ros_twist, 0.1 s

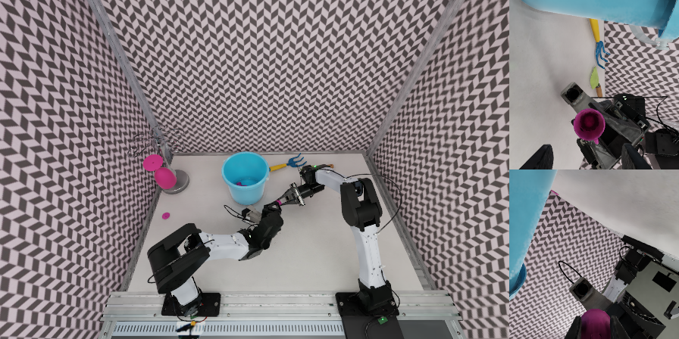R 357 -27 115, -33 92 -23, -78 -40 -49, 22. L 312 -1 136, 87 -31 -38, 38 -8 92, 52. Camera -102 65 887, 64 2 -77, 0 -100 -2

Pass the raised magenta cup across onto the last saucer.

right_twist: {linear: {x: 0.000, y: 0.000, z: 0.000}, angular: {x: 0.00, y: 0.00, z: 0.00}}
right_gripper: {position: 0.016}
left_twist: {linear: {x: 0.031, y: 0.001, z: -0.010}, angular: {x: 0.00, y: 0.00, z: 0.00}}
left_gripper: {position: 0.052}
